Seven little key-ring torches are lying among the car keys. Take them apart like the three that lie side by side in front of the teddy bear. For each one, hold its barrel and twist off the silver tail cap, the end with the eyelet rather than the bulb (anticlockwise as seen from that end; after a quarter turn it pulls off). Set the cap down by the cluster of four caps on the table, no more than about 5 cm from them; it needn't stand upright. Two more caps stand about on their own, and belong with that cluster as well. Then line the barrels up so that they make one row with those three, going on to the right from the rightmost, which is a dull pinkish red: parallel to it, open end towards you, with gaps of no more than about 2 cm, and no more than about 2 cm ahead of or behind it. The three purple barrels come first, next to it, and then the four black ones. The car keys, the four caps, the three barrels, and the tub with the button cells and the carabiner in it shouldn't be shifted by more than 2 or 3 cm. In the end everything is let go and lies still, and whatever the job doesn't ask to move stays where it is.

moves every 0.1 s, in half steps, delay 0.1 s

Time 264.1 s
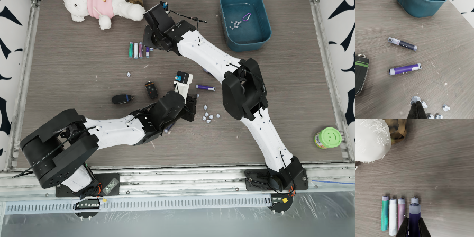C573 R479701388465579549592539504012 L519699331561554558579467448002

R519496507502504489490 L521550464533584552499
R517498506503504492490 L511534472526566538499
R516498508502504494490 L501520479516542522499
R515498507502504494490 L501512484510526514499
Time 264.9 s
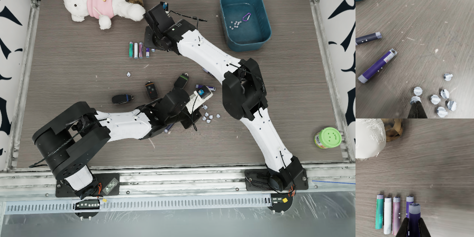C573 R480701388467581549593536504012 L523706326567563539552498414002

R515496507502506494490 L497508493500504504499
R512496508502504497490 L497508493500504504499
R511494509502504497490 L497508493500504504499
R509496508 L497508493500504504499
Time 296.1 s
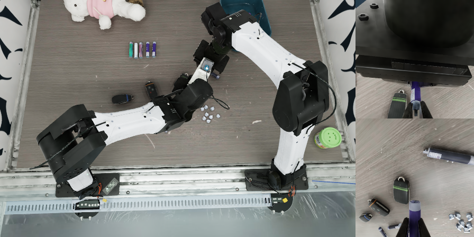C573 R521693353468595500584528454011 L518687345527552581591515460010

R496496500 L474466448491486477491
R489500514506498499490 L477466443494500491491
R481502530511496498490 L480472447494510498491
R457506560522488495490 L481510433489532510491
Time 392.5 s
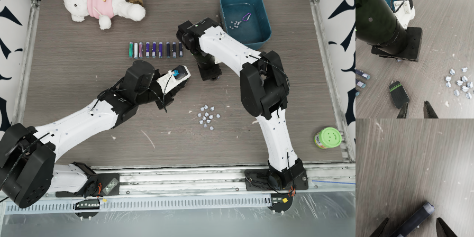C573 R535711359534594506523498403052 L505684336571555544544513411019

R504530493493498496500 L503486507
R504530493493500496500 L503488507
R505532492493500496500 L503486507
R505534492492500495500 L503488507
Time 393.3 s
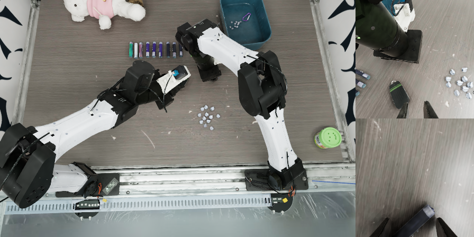C573 R536713359536593506524497403052 L505684336571555544544513411019

L503488507
L501492506
L501496503
hold
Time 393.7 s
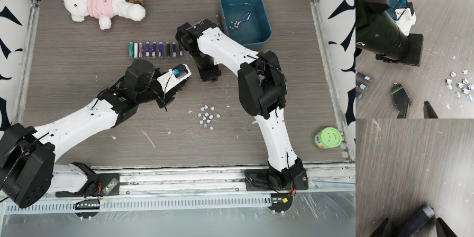C573 R536713359536593506524497403052 L506682337572554544544514411019

hold
R500502500500500500460 L517504506508496505514
R500502500500500500460 L534508510517492514514
R501502498500500500467 L545516519524488518507
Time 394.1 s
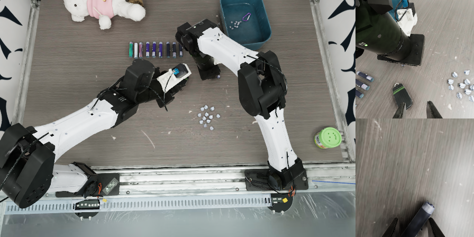C573 R535713359536593506523497403024 L506681337571553547545516412029

R501502498498500499486 L550530525525486521500
R501502498498500499488 L526534526515486517500
R501502498498500499488 L508524522510488511500
R498476503505500503488 L499512513506492506500
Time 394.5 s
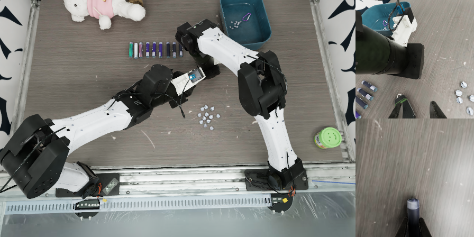C573 R535713359536593506523497403013 L513683339565553554546529416033

R496452507510500506490 L502510508502496504500
R494428510516500512490 L502514504
R491404513521500516490 L503514502
R491408511519498519490 L503516499
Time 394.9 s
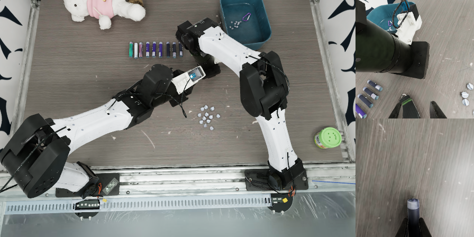C573 R535709360534594509524501403013 L513683341564552557547531418033

R493424507513496520490 L503516499
R481444485510482544490 L503518499
R467454467509468570490 L503518499
R447452454521454590490 L503518499
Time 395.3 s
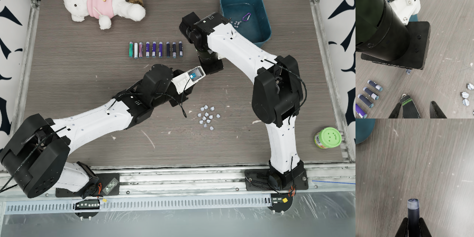C573 R534700357522597514526509404013 L513683341564552557548531418033

R420442465534446603490 L503518499
R412448486539448587490 L503518499
R416456505537454569490 L503516499
R431460527529468547490 L503514499
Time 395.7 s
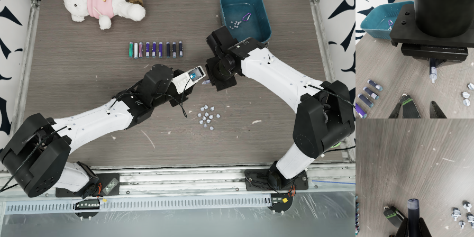C573 R531697345481596521536526411013 L513684341563553557548531418033

R453466529523480531490 L504506498
R471466527518488521490 L504502498
R480470520515492514490 L504502498
R486472515512494510490 L504504498
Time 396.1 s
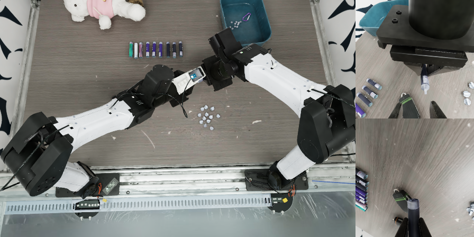C573 R525696347467591524539537416013 L513684341563553557548531418033

R489474514511494509490 L502504497
R490474512511494509490 L501504498
R490474512511494509490
R490474512511494509490
R491474513511494509490
R491474513511494509490
R491474513511496509490
R491474513511496509490
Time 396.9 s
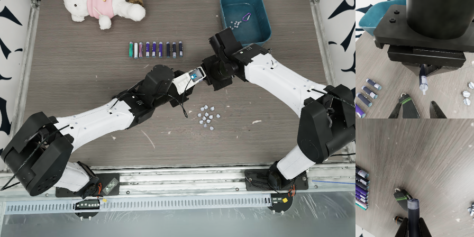C573 R525696347466591524540537416013 L513685341563553557548531418033

R491474513511496509490
R490474512511496509490
R491474513511496509490
R491474513511496509490
R491474513511496509490
R491474513511496509490
R491474513511496509490
R491478511510496506490
R493484507507496504490
R495494504
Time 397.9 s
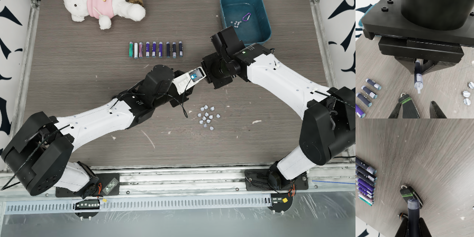C573 R524693349463589528539542418013 L513685341563553557548531418033

hold
hold
R499500502 L513506506497498498500
R500502500500500500490 L524510515493494496500
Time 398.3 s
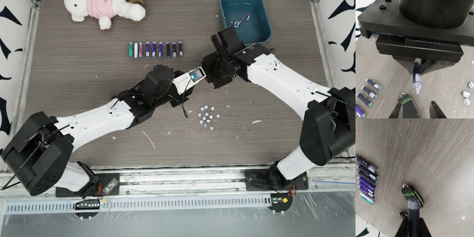C573 R524693349463589528540542419013 L513685341563554557547531418033

L530512519492494495500
L529506521491492492500
L516498515495492492500
L508492510497494493500
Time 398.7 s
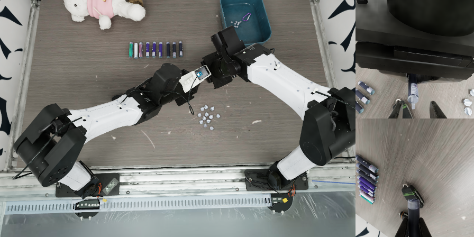C573 R524693349463588528540542419013 L517688343562555555549528417033

L502492504499496494500
L502492504
L502492504
L502494504
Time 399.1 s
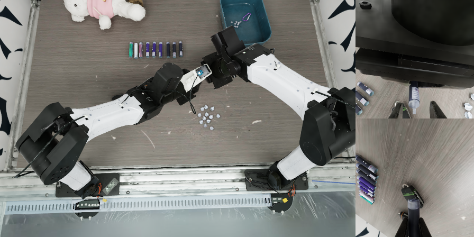C573 R524693349463589528540542419013 L518688343562555556550527418033

L501494503
L501494503
L501494503
L501494503
L501494503
L501494503
L501494503
L501494503
L501496503
L501496503
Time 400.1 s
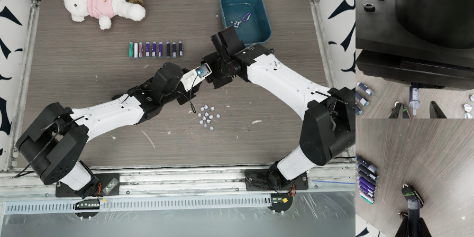C573 R524693349463589528540542419013 L518688344562554556551526418033

hold
hold
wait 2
L500500500499500502467
L500500500501500503467
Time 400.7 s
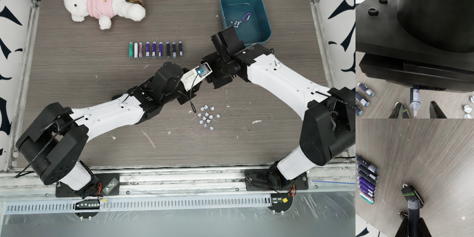C573 R524693349463589528540542419013 L518687344563554556551526418023

L498502499501500503487
hold
L499504497485490490500
L499504497470478476500
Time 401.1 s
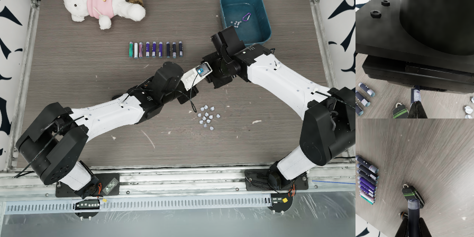C573 R524693349463588528540543419013 L518687344562554557552526419002

L499504497443456452499
L499504497423440434499
L499504497405426418499
L500504496396418410499
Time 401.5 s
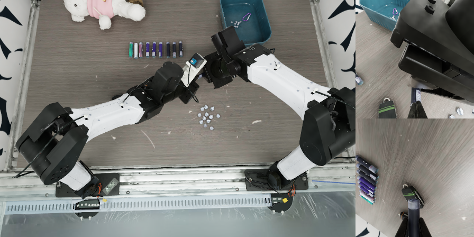C573 R524693349463589528540542419013 L518687344562554557571494430002

L500504496391414404499
L500502496387412401499
L502498494392416405499
L500496493398420408499
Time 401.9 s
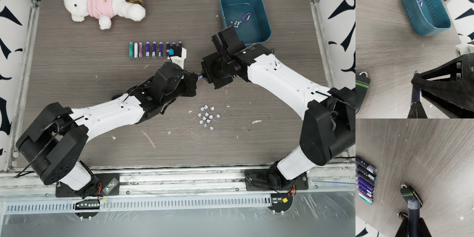C573 R525693349463589527540542419013 L518688344561555557575436482002

R498498503 L493488486424440430499
R498498503 L485482479448460452499
R496498502 L474472467471478472499
R496498502 L462462456484490485499
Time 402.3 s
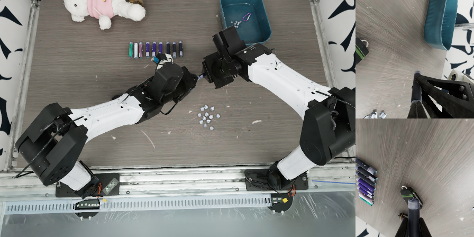C573 R525693349462589527540542418013 L518687343560555558549417528002

R498502518506494494490 L466462457497502498499
R503506535511490486490 L475462460507510507499
R494512568519472474490 L496488450526528533499
R483512593525454464490 L510528433539544561499
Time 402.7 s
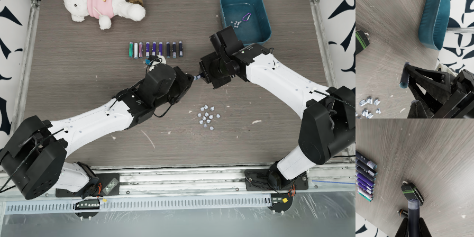C573 R522693350462588527543543421013 L515680339562552559545415529002

R476514611528440456490 L539566413554556582499
R479516610528432449490 L557586408564562593499
R482522605524424444490 L570610414570562598499
R486526600523420439490 L574620426575562598499
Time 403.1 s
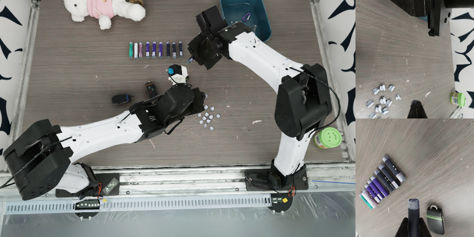C573 R516694369468589532568545442013 L525687324561559553573432491002

R491540584520412432490 L559602452577560590499
R499554568517406425490 L549580472578560581499
R512556536510420433490 L525548495564548563499
R515554507503434443490 L507528507552536548499
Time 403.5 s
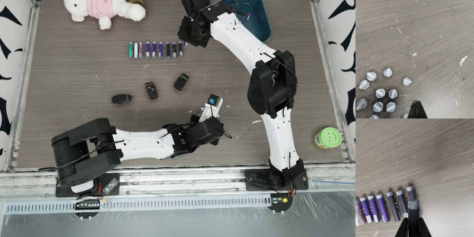C573 R511697387480591535593529479013 L536706312552566554582478448002

R516538486497456460490 L496508514535522530499
R509522487497472475490 L494502513521512519499
R505512492498484484490 L492504509513506513499
R504512493498490489490 L491508506508502510499
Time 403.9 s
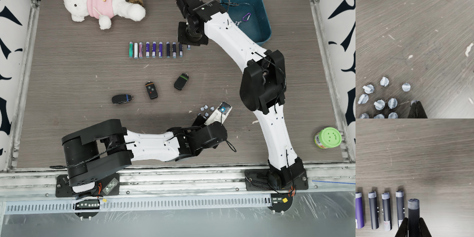C573 R513702388488594533599513499013 L537707313551564558577497436002

R502512494498492492490 L491508506506502509499
R502510494498494492490 L491508506505500508499
R502510494498494492490 L491510506505500508499
R502512494497496493490 L491510503503500507499
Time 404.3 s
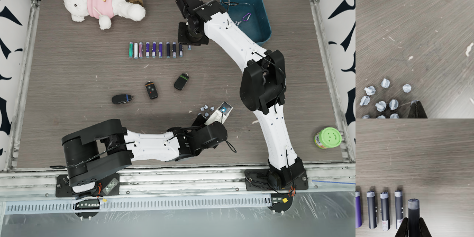C573 R513702388488594533599512501013 L537707313550564558576499435002

R502510494497496493490 L491510503503500507499
R500510493497496493490 L491510503503500507499
R500510493497496493490 L491510503503500507499
R500512493497496493490 L491510503503500507499
R500510493497496493490 L491510503503500507499
R500510493497496493490 L492508502
R500510493497496493490 L493508500
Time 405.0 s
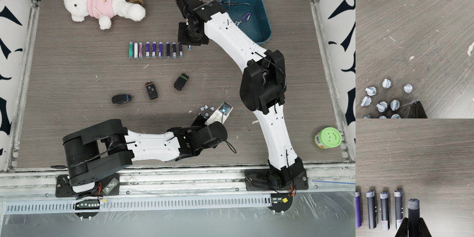C573 R513702388489594533599512501013 L537707314550564559576501435002

R500512493497496493490 L496506500
R500510493497496493490 L494506498
R499510494499496494490 L496506500
R500510496499496494490 L496506500
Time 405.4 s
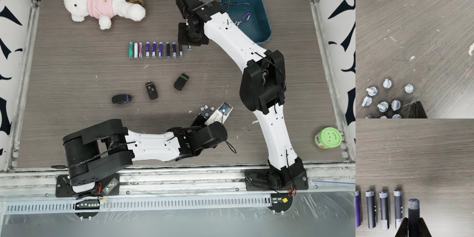C573 R513702387489594533599511501013 L537707314549564559576501435002

R500510496499496494490 L494506501
R499510497498496496490 L494506501
R499510497 L496506500
R499510497 L496506500
R499510497 L496506500
R499510497 L496506500
R493520493 L497512498
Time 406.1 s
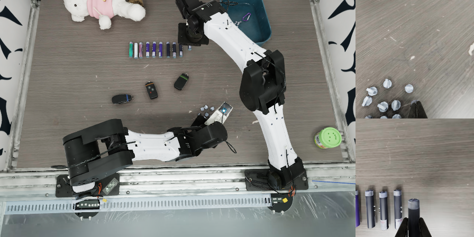C573 R513702387489594533599511502013 L537707314549564559576502435002

R487528491 L496518500
R488538492 L496526500
R493548496 L494530498
R498554499 L492532497
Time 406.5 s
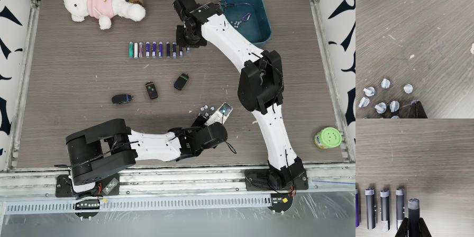C573 R511705386489594532599510504013 L537709314549564559576502435002

R501552503 L492532497
R500542504 L492528497
R500534504 L492524497
R500524504 L489520498
